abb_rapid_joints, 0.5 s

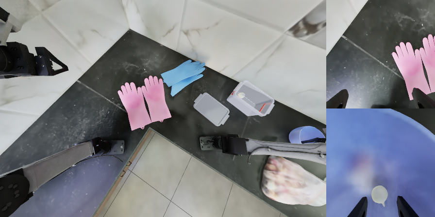R joints -96 140 124 -70 -8 -66, -30 -801 40, 14 -8 -99, -51 -86 0, 44. L joints 13 76 99 -84 7 10, 272 357 318, 47 0 -88, 3 -100 2, 92. Camera 55 5 566, 28 -3 -96, -4 -100 2
T_ROB_R: MoveAbsJ [-96.3,140.2,123.9,-69.6,-7.7,-65.9], vmax, fine, tool0;
T_ROB_R: g_MoveTo 43.9;
T_ROB_L: MoveAbsJ [13.3,76.0,98.7,-84.4,7.1,9.7], vmax, fine, tool0;
T_ROB_L: g_MoveTo 91.9;

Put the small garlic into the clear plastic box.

T_ROB_R: MoveAbsJ [-95.9,141.0,122.1,-68.0,-6.1,-66.1], vmax, fine, tool0;
T_ROB_R: g_MoveTo 43.5;
T_ROB_L: g_MoveTo 92.0;
